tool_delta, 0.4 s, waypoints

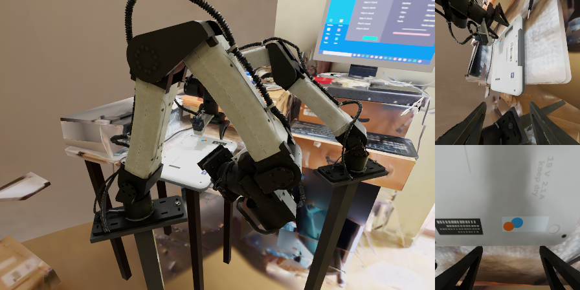R -29 395 810, -4 100 -3, -92 -3 40, 91. L -6 330 473, -33 46 82, 58 79 -21, 68. Camera 421, 0 48 88, 100 0 0

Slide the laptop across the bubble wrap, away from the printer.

R530496508504512495501 L500500500500500500499
